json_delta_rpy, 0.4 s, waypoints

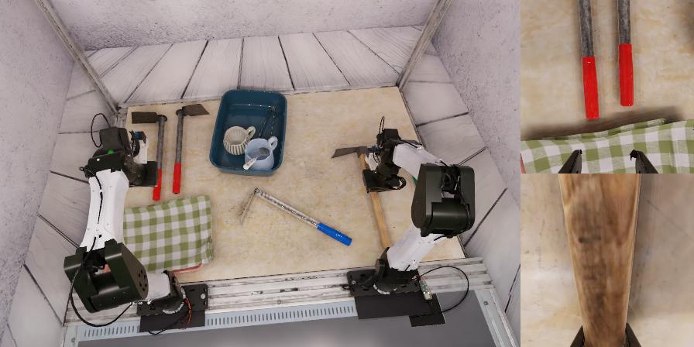R 287 -347 21, 0 0 -100, -1 -100 0, 24. L 325 350 168, 40 -3 -92, -6 -100 1, 44. Camera -127 45 960, 48 -2 -88, -8 -100 -2

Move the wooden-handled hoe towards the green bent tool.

{"right": {"position": {"x": 1.0, "y": -0.7, "z": 1.1}, "grip": 0.56}}
